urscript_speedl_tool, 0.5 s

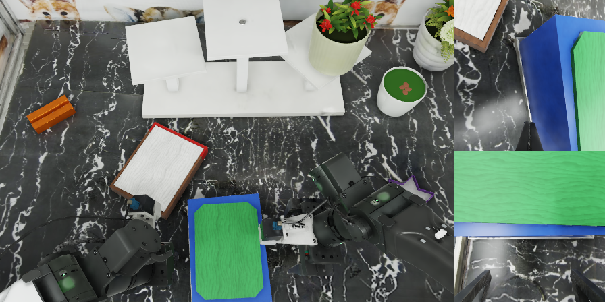R 110 764 185, -50 87 -4, -8 0 100, 87. L -105 768 165, 45 82 34, 89 -45 -9, 0. Camera 836, -1 90 44, 100 1 0

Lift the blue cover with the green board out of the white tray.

speedl(in_tool([0.003, 0.001, 0.019, 0.00, 0.00, 0.00]), a=5) # right
rq_move(8) # right
speedl(in_tool([0.000, 0.000, 0.000, 0.00, 0.00, 0.00]), a=5) # left
rq_move(255) # left
